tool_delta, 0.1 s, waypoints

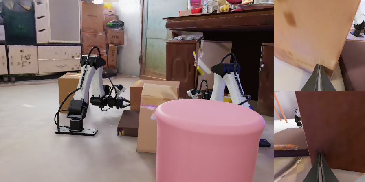R 272 377 1359, -100 6 6, 7 3 100, 4. L -31 371 1418, 99 10 14, 14 1 -99, 4. Camera 439, 0 20 98, 100 -2 0

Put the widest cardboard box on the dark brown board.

R528500511502503492500 L525515508495503505501
